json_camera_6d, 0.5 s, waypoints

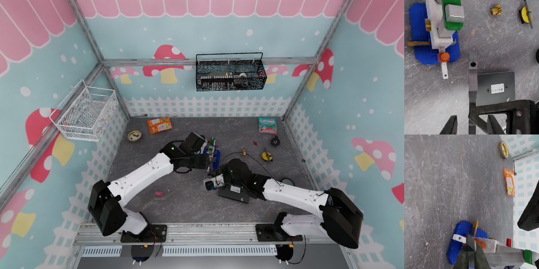R 46 186 797, -70 -2 71, -16 -97 -19, 8. L 20 135 773, 50 28 82, 86 -5 -51, 31. Camera 876, 0 -63 -78
{"right": {"position": [0.046, 0.186, 0.797], "rotation": [-0.695, 0.246, -0.676, -0.160, -0.969, -0.188], "gripper": 0.008}, "left": {"position": [0.020, 0.135, 0.773], "rotation": [0.107, -0.958, 0.266, 0.858, -0.046, -0.512], "gripper": 0.031}}

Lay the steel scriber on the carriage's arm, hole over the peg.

{"right": {"position": [0.047, 0.185, 0.796], "rotation": [-0.697, 0.247, -0.674, -0.160, -0.969, -0.191], "gripper": 0.000}, "left": {"position": [0.031, 0.141, 0.790], "rotation": [0.105, -0.960, 0.258, 0.855, -0.045, -0.517], "gripper": 0.031}}
